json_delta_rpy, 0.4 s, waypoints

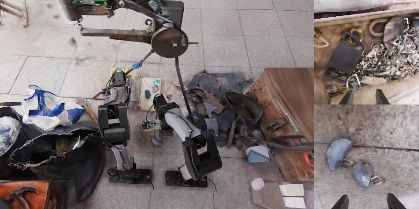R 224 -22 63, 1 1 -100, 100 7 1, 53. L 411 216 49, 35 10 -93, 93 -15 34, 32. Camera -96 10 965, 46 1 -89, 5 -100 1

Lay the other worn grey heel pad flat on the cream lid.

{"right": {"position": {"x": -5.9, "y": -0.8, "z": -17.2}, "rotation": {"roll": -1.1, "pitch": 1.1, "yaw": 3.0}, "grip": 0.56}, "left": {"position": {"x": -0.2, "y": 0.0, "z": -0.8}, "rotation": {"roll": 0.0, "pitch": 0.1, "yaw": 0.0}}}
